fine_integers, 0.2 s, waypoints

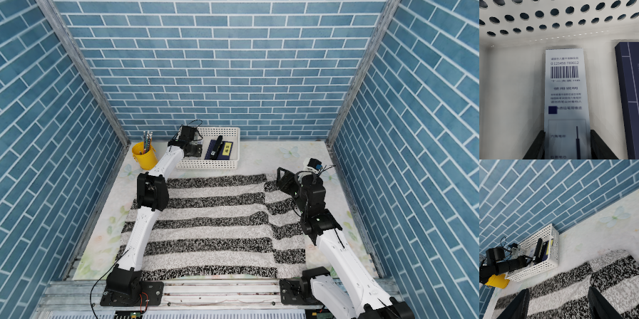R 341 -233 244, 94 21 -28, -1 -79 -61, 60. L 659 172 18, 62 -7 -78, -12 -99 -1, 42. Camera -125 -60 871, 65 0 -76, 0 -100 0
34090,-23288,24353,-21016,5122,-14579,5995,65892,17247,1783,29293,-1809,10205,4168

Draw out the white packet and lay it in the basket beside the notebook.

34089,-23280,24355,-21016,5119,-14578,6070,65875,17153,2146,29261,-1846,10289,3130
